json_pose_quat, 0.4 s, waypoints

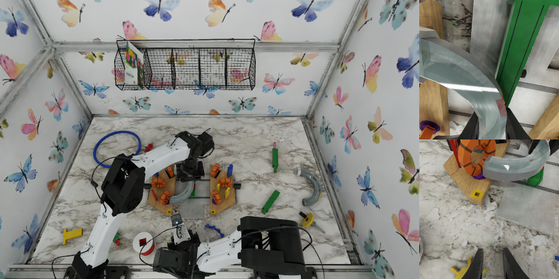R 139 40 36, 74 25 -63, 34 -94 2, 25. L 337 18 51, -1 6 -100, 18 -98 -6, 29. Camera -122 -60 883, 63 0 -78, 0 -100 0
{"right": {"position": [0.139, 0.040, 0.036], "rotation": [0.067, -0.888, -0.158, -0.427], "gripper": 0.025}, "left": {"position": [0.337, 0.018, 0.051], "rotation": [0.028, -0.996, -0.088, 0.003], "gripper": 0.029}}

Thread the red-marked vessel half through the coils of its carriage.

{"right": {"gripper": 0.026}, "left": {"position": [0.328, 0.003, 0.067], "rotation": [-0.003, -1.000, -0.028, -0.005], "gripper": 0.000}}
